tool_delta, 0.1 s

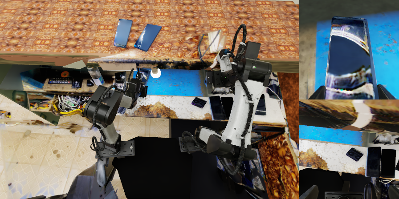R 289 561 389, -4 88 48, 100 0 8, 94. L -71 835 542, 18 59 79, 97 1 -23, 70. Camera 875, -1 88 47, 100 1 0

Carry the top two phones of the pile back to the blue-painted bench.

R500500500 L515488529504502496459
